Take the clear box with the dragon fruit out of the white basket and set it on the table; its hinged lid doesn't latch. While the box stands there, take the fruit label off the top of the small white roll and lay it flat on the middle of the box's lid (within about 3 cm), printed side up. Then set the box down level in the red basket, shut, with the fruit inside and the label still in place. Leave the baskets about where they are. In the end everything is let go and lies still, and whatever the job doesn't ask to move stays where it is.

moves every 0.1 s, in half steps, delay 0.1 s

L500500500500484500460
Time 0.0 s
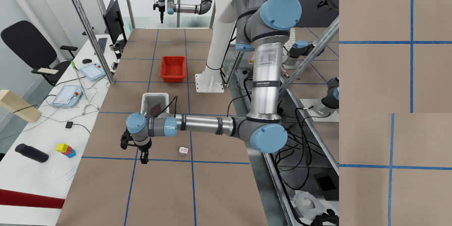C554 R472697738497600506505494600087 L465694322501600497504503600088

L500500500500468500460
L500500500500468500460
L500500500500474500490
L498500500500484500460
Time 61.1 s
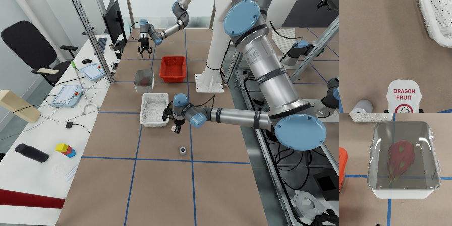C554 R435713573498587450400500505069 L509717374500600500529500596040

L439396630500506500490
L438398628500506500490
L440400625500508500490
L445408615500506500490
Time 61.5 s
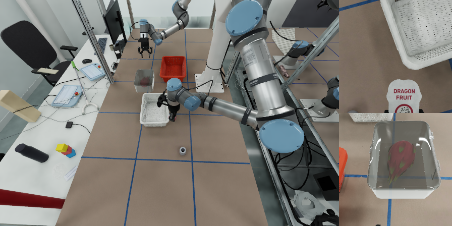C554 R435713573498587450400500505069 L501705390500600500531500595040

L452416604500506500490
L466438573
L478458548
L488476525
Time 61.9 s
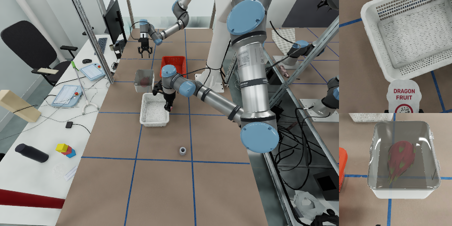C554 R435713573498587450400500505069 L495696403500600500534500594040

L495486512
L498492504
L500496502
hold
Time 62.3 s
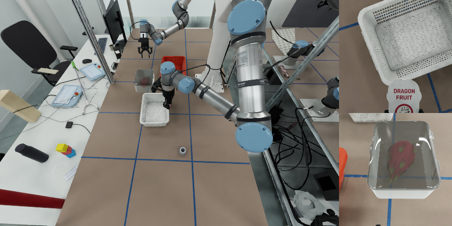C554 R435713573498587450400500505069 L494694405500600500534500594040

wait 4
L494504502
L477518514
L449536532500504500490
L417558559500506500490
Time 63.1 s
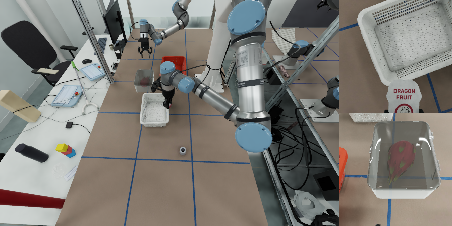C554 R435713573498587450400500505069 L493694406500600500534500594040

L385580590498508500490
L358596624498510500490
L337606662498512500490
L369584635500510500490
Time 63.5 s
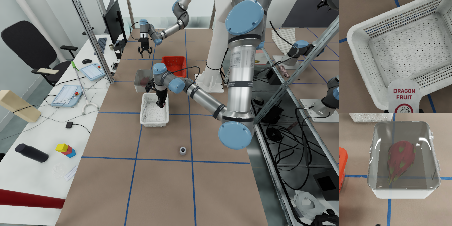C554 R435713573498587450400500505069 L481702415500600500537500593040

L361582666500510500490
L358580698500512500490
L387562666500510498490
L383560704500510498490
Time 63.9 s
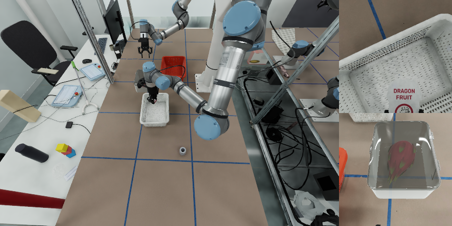C554 R435713573498587450400500505069 L463713434500600500541500591040

L383552736500512500490
L410540696500510500490
L411532728500510500490
L419522752500512500490
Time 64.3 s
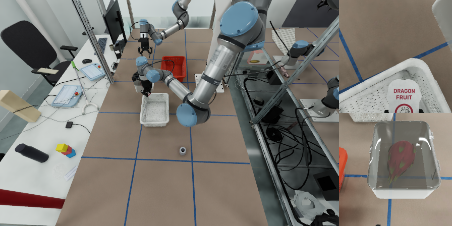C554 R435713573498587450400500505069 L449719459500600500546500589040

L439514704500508500490
L444504725500510500490
L455494731500510500490
L464486738500510500490
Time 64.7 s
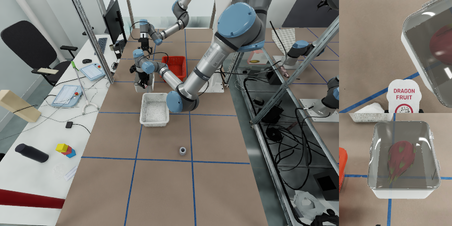C554 R435713573498587450400500505069 L441721485500600500549500587040

L473478731500510500490
L485476700500508500490
L493478651
L498484600
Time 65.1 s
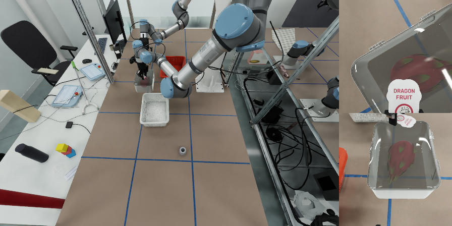C554 R435713573498587450400500505069 L437719512500600500553500585040

L501492558
L503496532
L501500518
L503500510
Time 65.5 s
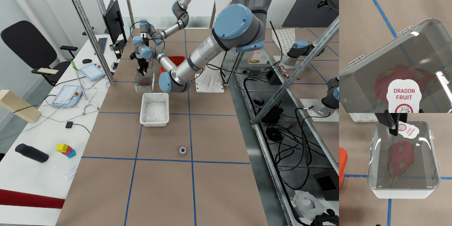C554 R434713573498587450400500505069 L436717520500600500553500584040

L503500508
L502500506
hold
hold
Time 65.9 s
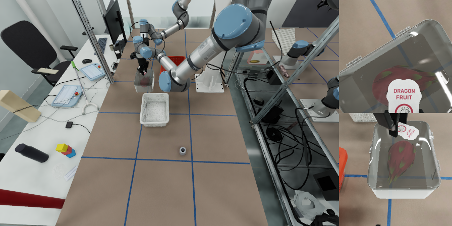C554 R434713573498587450400500505069 L436717522500600500554500584040

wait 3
L500508498
L500514498
L500520498
L500524498
